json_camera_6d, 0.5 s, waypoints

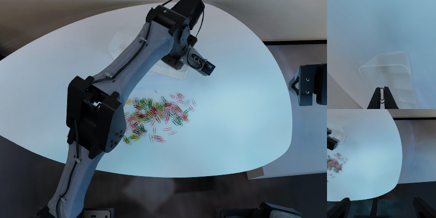R 299 -48 444, 1 -11 99, 100 -3 -1, 92. L 55 -162 721, 19 6 98, -56 83 6, 7. Camera 695, 0 -37 -93
{"right": {"position": [0.299, -0.048, 0.444], "rotation": [-0.028, -0.994, -0.109, 1.000, -0.027, -0.011], "gripper": 0.092}, "left": {"position": [0.055, -0.162, 0.721], "rotation": [0.809, 0.557, -0.187, -0.557, 0.828, 0.057], "gripper": 0.007}}

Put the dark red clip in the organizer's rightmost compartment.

{"right": {"position": [0.298, -0.048, 0.444], "rotation": [-0.028, -0.994, -0.109, 1.000, -0.028, -0.010], "gripper": 0.092}, "left": {"position": [0.056, -0.166, 0.719], "rotation": [0.810, 0.556, -0.190, -0.554, 0.830, 0.068], "gripper": 0.000}}
